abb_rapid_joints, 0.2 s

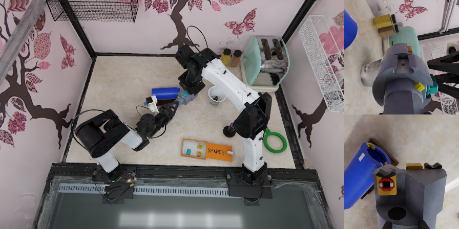R joints 41 119 121 -78 1 82, 350 -26 191, 19 13 -97, -67 -71 -22, 23. L joints -45 98 19 78 -5 -78, 294 29 147, 76 -65 -3, -12 -19 97, 34. Camera -130 20 875, 46 3 -89, 3 -100 -2
T_ROB_R: MoveAbsJ [40.6,118.8,120.7,-78.5,1.1,82.2], vmax, fine, tool0;
T_ROB_R: g_MoveTo 23.0;
T_ROB_L: MoveAbsJ [-44.7,98.4,18.6,78.0,-4.9,-78.4], vmax, fine, tool0;
T_ROB_L: g_MoveTo 33.8;

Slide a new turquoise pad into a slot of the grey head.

T_ROB_R: MoveAbsJ [41.1,118.8,121.0,-80.0,-2.3,81.8], vmax, fine, tool0;
T_ROB_R: g_MoveTo 22.2;
T_ROB_L: g_MoveTo 0.0;
